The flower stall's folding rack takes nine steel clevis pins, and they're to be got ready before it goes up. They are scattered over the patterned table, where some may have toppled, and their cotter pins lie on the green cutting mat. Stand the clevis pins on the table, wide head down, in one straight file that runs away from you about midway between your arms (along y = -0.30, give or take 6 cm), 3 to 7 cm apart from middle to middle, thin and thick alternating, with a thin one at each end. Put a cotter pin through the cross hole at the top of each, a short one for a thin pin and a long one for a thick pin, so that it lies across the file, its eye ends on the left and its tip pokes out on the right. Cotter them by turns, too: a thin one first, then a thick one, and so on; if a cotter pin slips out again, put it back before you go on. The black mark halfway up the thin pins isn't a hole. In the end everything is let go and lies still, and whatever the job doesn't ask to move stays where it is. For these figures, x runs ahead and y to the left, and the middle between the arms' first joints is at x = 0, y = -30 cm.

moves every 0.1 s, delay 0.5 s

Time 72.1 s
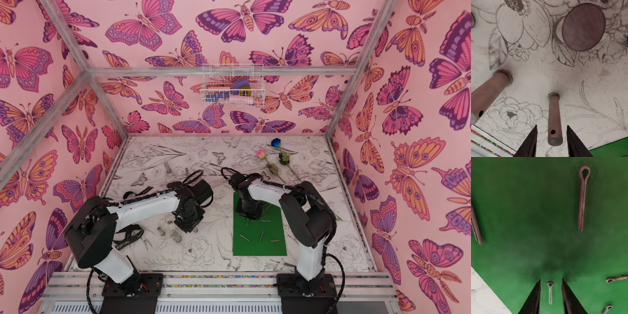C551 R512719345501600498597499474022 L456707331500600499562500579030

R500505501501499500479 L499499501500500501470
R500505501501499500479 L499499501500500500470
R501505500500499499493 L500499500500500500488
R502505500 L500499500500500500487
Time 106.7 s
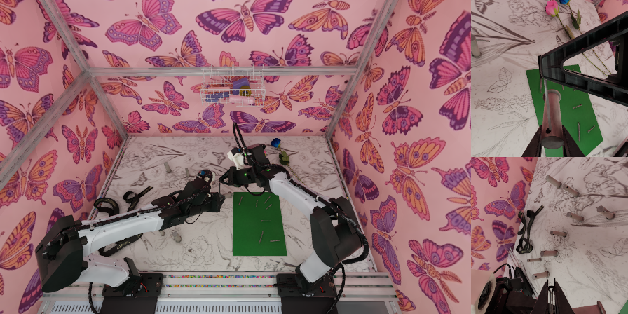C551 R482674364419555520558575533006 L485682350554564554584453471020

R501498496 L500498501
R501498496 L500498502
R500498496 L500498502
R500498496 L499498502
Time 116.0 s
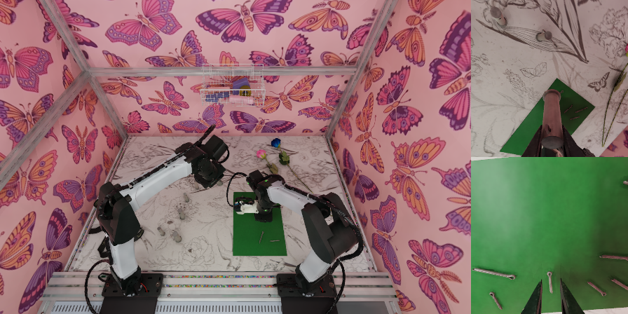C551 R523714342496600502507499600018 L479679368516595526570470565020

R508505492496498495500 L479536485478481508490
R507503493497499496500 L482547486481487508490
R505501495498499497500 L486547484483493508490
R503500496 L490550489485496507490
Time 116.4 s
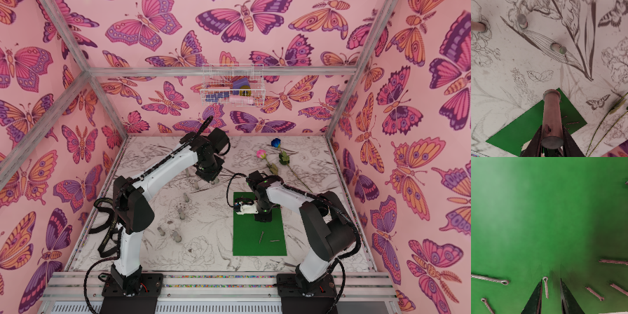C551 R523715344496600504506497600018 L476680373509598518553480582020

R501500498 L492549493488498507490
L491545493489499507490
L490540493489499507490
L489534493489500507490
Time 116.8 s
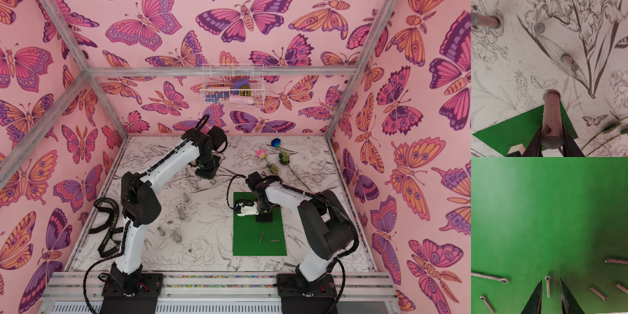C551 R525716343500600502504498600018 L473687375506599509539489591020

L488531492488500507490
L488528490488500507490
L489522487489501507490
L491516488490502506490
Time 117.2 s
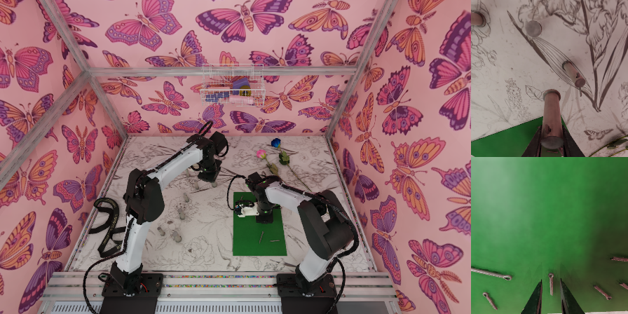C551 R525716342501600501504499600018 L474697379507599509538489592020

L492513489490502506490
L491515490489502506490
L489517489488502507490
L487519486487502508490
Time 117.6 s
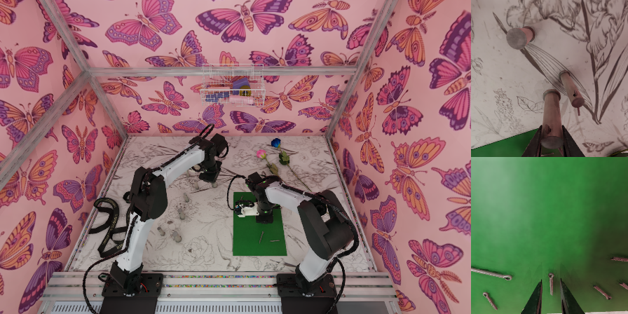C551 R525716342501600501504499600018 L473702382506600508536491593020

L487517482487502508490
L487515478487502508490
L486514477487502508490
L486514477487502508490
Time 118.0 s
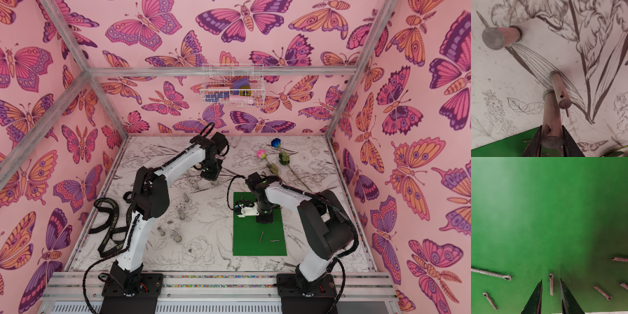C551 R525716342501600501504499600018 L474702385507599510536488592020

L487514477487502508490
L487513477487501507490
L487513478488501507490
L488509479490501506490
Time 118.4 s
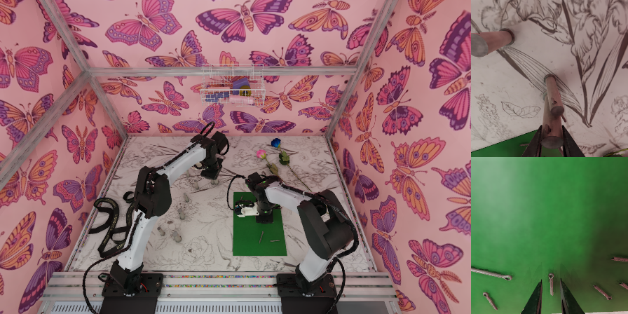C551 R525716342501600501504499600018 L474703387507599510537488592020

L490504483492501505490
L492502487494500504490
L494502490495500503490
L496501494497500502490
L499501497
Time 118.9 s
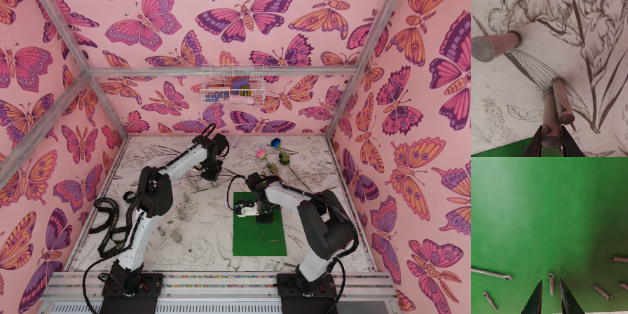C551 R525716342501600501504499600018 L473706384504600504538494592020

hold
hold
hold
R499503500500499501500 L501502500
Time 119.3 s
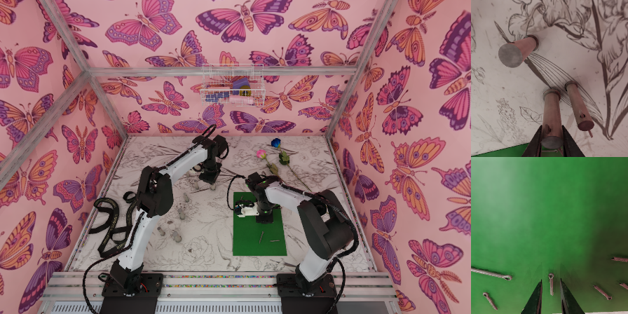C551 R525716342501600501504499600018 L471707381500600499538501592020

R499506500500498501500 L501505500499500500490
R499507500 L500505500
R500508499 L500505500
R501507498 L500503500500500500514
R501505498 L500503500500500500514
R501503498 L500503500500500500512
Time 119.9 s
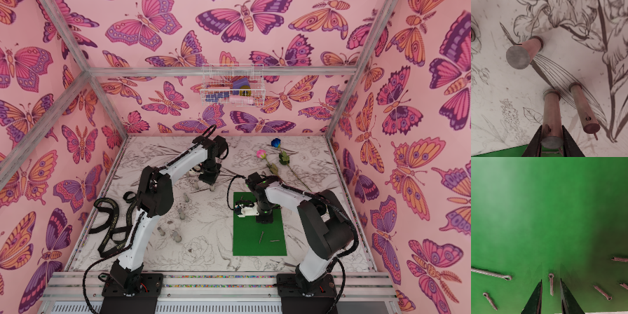C551 R525716342501600501503499600018 L471707381500600499538501592020

R501503498 L500503500
R501503497 L500503500
R501503497 L500503500
R501502497 L501488502503500498500
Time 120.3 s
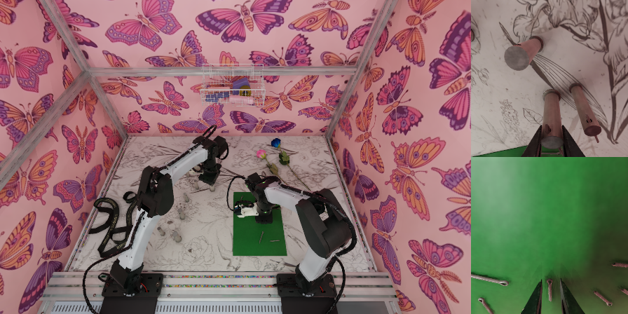C551 R525717342501600501503499600018 L471707381500600498538502592032

R501501499 L502473503506500496500
L502461504509500495500
L500447504510501494500
L499435504511502493500
L496431503511504494500
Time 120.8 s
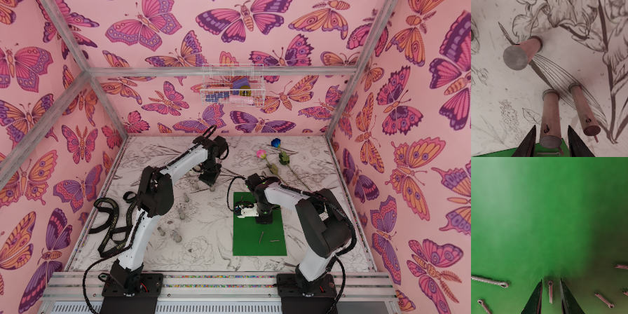C551 R525718342501600500502500600018 L471707381500600499538501592032

R501502500 L487433501509509496500
R500503500 L478437498507514499500
R500503500 L476448497504514500500
R500504500 L471459496504519502500
